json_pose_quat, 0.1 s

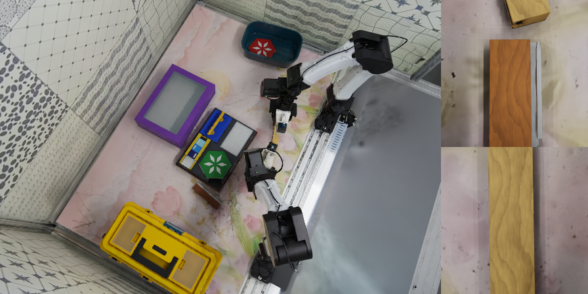R 169 -154 21, -8 36 -93, 96 29 3, 23. L 148 39 19, 0 -49 -87, -100 -1 1, 30. Camera 158 376 1189, 14 -28 -95, -89 -45 0
{"right": {"position": [0.169, -0.154, 0.021], "rotation": [0.143, -0.585, -0.789, -0.122], "gripper": 0.023}, "left": {"position": [0.148, 0.039, 0.019], "rotation": [0.182, 0.688, -0.679, 0.179], "gripper": 0.030}}

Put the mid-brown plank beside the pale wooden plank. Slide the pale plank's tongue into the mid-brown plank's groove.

{"right": {"position": [0.163, -0.155, 0.024], "rotation": [0.153, -0.579, -0.792, -0.121], "gripper": 0.000}, "left": {"rotation": [0.182, 0.688, -0.679, 0.180], "gripper": 0.000}}
